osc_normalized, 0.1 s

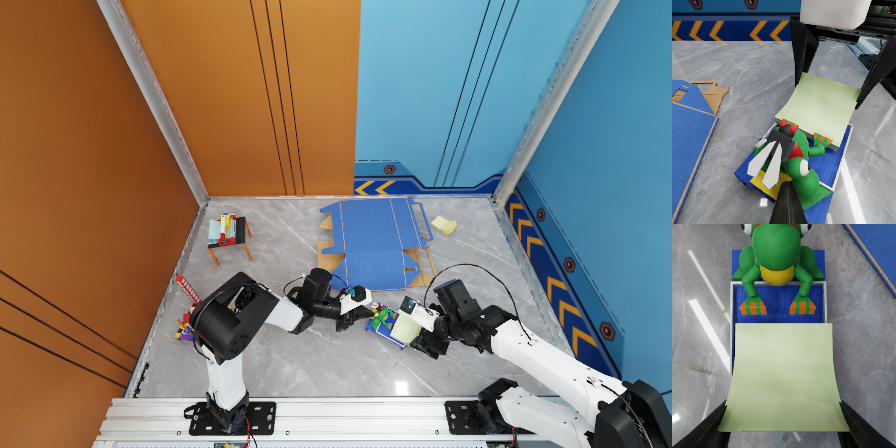R 185 -162 56, 25 40 -88, 86 -51 1, 74. L 237 -35 58, -1 -94 -34, -100 1 0, 0. Camera -135 49 875, 65 1 -76, 0 -100 -1

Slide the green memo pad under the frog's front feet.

[0.009, 0.017, -0.003, 0.000, 0.000, 0.000, -0.54, 0.000, 0.000, 0.000, 0.000, 0.000, 0.000, 1.00]
